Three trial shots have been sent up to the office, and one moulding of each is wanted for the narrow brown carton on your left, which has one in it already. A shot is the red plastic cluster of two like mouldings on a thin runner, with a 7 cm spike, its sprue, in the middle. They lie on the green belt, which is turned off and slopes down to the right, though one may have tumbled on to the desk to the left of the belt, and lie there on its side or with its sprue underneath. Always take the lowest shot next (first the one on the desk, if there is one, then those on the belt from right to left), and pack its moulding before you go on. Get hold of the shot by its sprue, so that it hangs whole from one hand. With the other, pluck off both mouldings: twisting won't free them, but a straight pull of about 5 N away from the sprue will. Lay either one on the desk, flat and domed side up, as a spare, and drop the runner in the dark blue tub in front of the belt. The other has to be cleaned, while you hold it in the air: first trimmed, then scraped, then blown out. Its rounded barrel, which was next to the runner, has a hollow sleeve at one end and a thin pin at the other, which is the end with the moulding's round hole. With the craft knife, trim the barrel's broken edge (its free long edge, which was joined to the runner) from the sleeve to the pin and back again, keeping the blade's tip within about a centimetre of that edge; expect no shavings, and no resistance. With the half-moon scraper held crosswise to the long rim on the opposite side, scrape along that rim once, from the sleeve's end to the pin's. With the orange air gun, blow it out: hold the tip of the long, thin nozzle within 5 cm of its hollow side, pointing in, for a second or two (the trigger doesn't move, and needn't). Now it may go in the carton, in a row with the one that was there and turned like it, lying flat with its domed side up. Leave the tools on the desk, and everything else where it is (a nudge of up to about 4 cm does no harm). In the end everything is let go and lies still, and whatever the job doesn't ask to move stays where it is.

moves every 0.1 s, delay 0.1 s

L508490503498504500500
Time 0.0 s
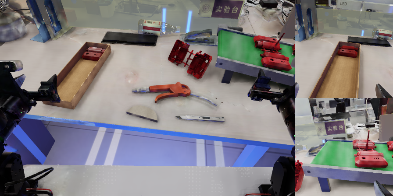C547 R580581345514499599599508486088 L424583347504510599600496496088

L516480506496507500500
L531464516494513501500
L540455526493517501500
L547457536493518502500
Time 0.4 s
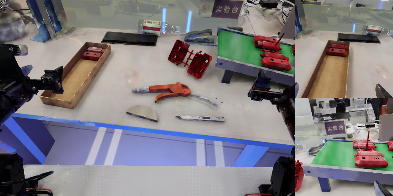C547 R580581345514499599599508486088 L432575351515519597599496485088

L552463540493518502500
L557476542493517503500
L559483543494517502500
L561493540494515502500
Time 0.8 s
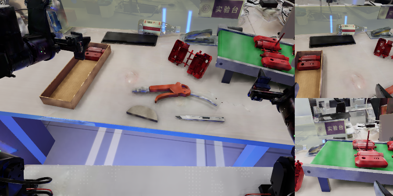C547 R580581345514499599599508486088 L452564367536531588593496464088

L563497538495515502500
L564505534496514503500
L564511531496513503500
L565517526497513502500
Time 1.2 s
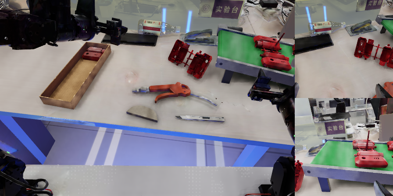C547 R580581345514499599599508486088 L476566381549541577585495448088

L565520523497513502500
L565525517497512502495
L564528513497512502495
L563533508497512502500
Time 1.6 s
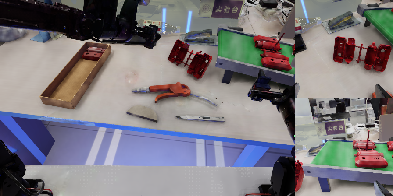C547 R580581345514499599599508486088 L500577390558548566577495436085

L562535505498511502500
L560537499498511502500
L558538496498511501500
L544530495498508501500
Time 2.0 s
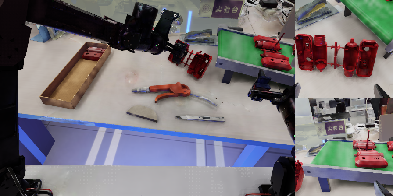C547 R580581345514499599599508486088 L523593391564554555567494426084

L533522495499506500500
L518507498501503499500
L508499500
L503494501
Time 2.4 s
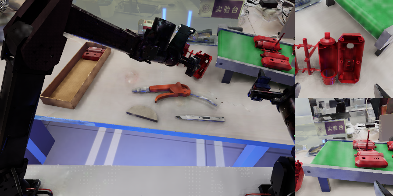C547 R580581345514499599599508486088 L533603389566557549563494422084

L502494501
L502495500
L502495500
L502496500
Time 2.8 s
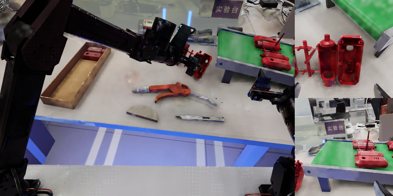C547 R580581345514499599599508486088 L533602389567556549563494422084

L501496500
L501497500
L501497500
L501497500
L500498500
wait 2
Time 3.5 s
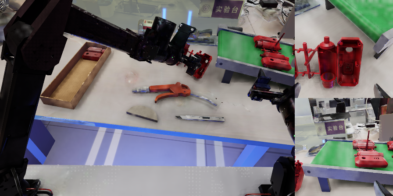C547 R580581345514499599599508486088 L534601389567555550562494422084

hold
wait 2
L509509506499501501500
L517519512499501502500
L521527514498500503500
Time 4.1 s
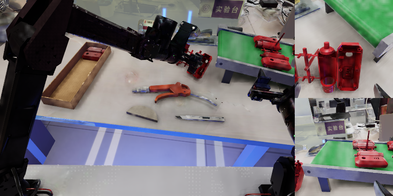C547 R580581345514499599599508486088 L536601391568554550562494422084

L520530512498500503500
L517521511
L512516510
L506511505
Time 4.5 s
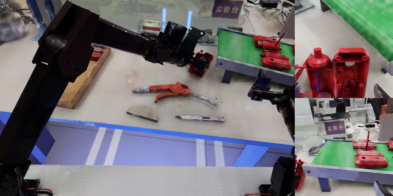C547 R580581345514499599599508486088 L544608396568555549561495421084

L501509501
L500508499
L500507499
L500507499498499501460
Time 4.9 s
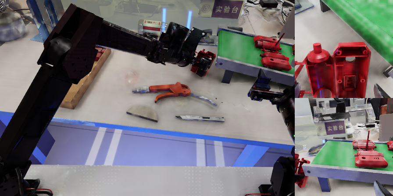C547 R580581345514499599599508486088 L545609397568555549561495421084

L500507500498499501460
L499506500499500501460
L499503500500500501460
L499501500500500500461
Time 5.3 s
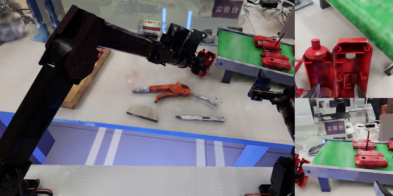C547 R580581345514499599599508486088 L545611397567556548562494421032

L499501500500500500476
L500501500500500500495
hold
hold
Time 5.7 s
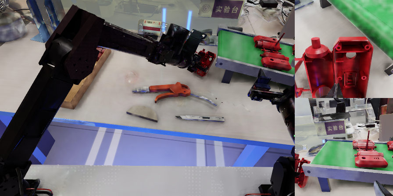C547 R580581345514499599599508486088 L545611397567556548562495421000

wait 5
L500499500500500500540
L500500500500500500540
L500500500500500500540
L500500500500500500540
L500499500500500500540
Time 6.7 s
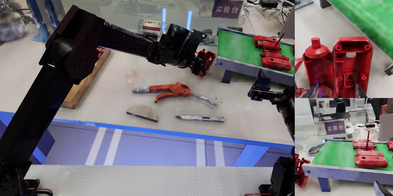C547 R580581345514499599599508486088 L545611397567556549562495421049

L500500500500500500526
L500500500500500500509
hold
hold
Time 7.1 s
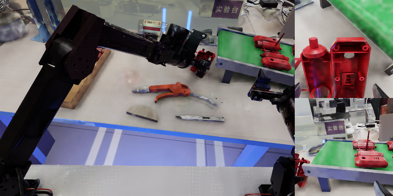C547 R580581345514499599599508486088 L545611397567556549562495421081

hold
L493495496
L487491491
L481480486
L478471485
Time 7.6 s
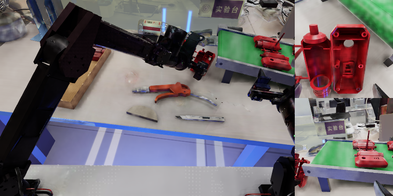C547 R580581345514499599599508486088 L541611394566558548562494422081

L481471487502500497500
L485477489502500497500
L492487493
L498492497
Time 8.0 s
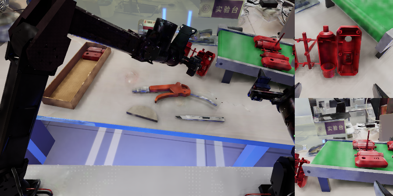C547 R580581345514499599599508486088 L534603390567556549562494422081

L500496499
L500496499
L500496499
L500497499
L500498499
hold
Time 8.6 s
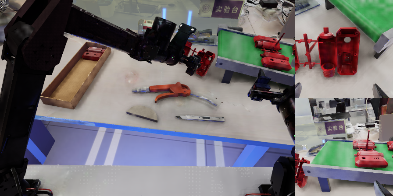C547 R580581345514499599599508486088 L534602389567555549562494422081

hold
hold
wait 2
L508504506
L515508512500499501500
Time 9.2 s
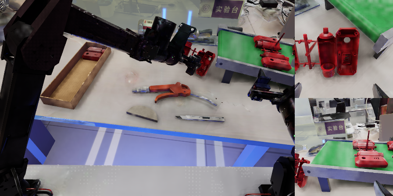C547 R580581345514499599599508486088 L534601390568555550562494422081

L523518518499498502500
L526526520498497503500
L523525517498497503500
L517521514498498502500
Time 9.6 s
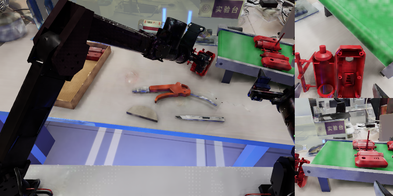C547 R580581345514499599599508486088 L543605396567554551563495423081

L512515510
L508513507
L504511503
L501509500
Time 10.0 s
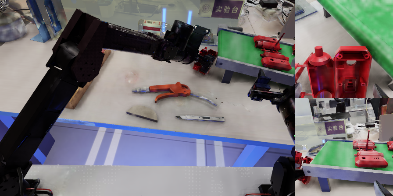C547 R580581345514499599599508486088 L548609400566555551564495423081

L500507499
L500507499
L500507499499499502460
L500507499499499501460
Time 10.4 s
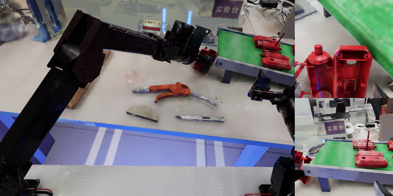C547 R580581345514499599599508486088 L548609400566555551564495423075

L500506499499500501460
L499503501500500501460
L499501501500500501463
L499501500500500500464
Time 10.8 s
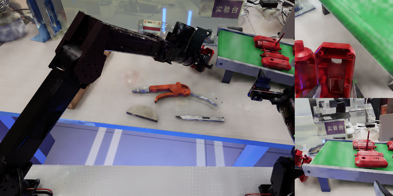C547 R580581345514499599599508486088 L548610400566556551564495423037

L499501500500500500464
L499501500500500500464
hold
hold
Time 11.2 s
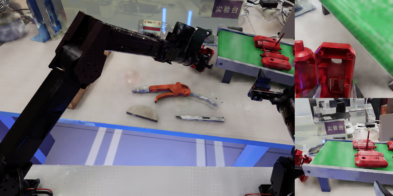C547 R580581345514499599599508486088 L549610400566556551564495423037

hold
hold
L499501500500500501540
L499501500499500501540
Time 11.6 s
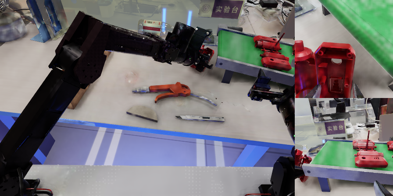C547 R580581345514499599599508486088 L548610400566555551564495423039

L500500500500500500540
L502497500501500499521
L503496501501500499506
L503496500
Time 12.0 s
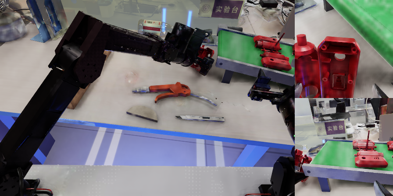C547 R580581345514499599599508486088 L547611400565557551565495424080

L502497500
hold
L493495494
L486490489
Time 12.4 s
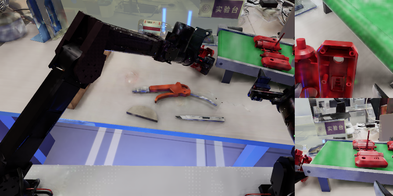C547 R580581345514499599599508486088 L547611400565557551565495424081

L477479482501501499500
L471469479502502497500
L473471480502503497500
L478478483502503497500
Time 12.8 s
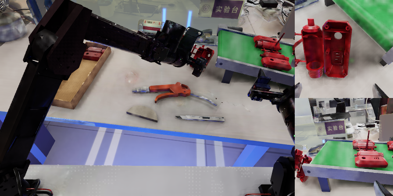C547 R580581345514499599599508486088 L538606392565557550564494423081

L489488490501502498500
L497493496
L500496499
L500496499
